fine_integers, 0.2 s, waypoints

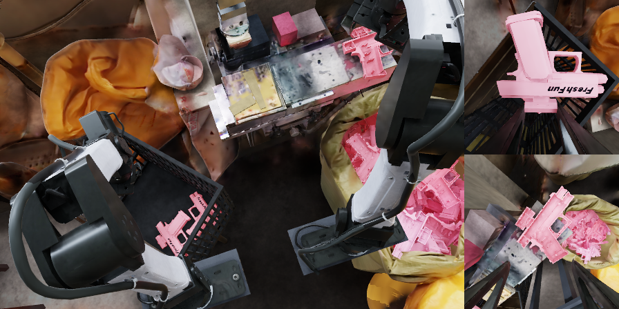R 349 -346 83, 17 -8 -98, -76 -64 -8, 90. L 294 290 -62, 12 39 -91, 98 -18 5, 45. Camera -10 0 694, 34 1 -94, -30 -94 -12
34919,-34596,8298,28283,-13267,3021,9045,29413,28955,-6153,-21883,-18518,-5191,4456

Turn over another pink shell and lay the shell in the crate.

35873,-36799,7394,25433,-16004,3096,9092,29419,28957,-6130,-21883,-18518,-5194,2983
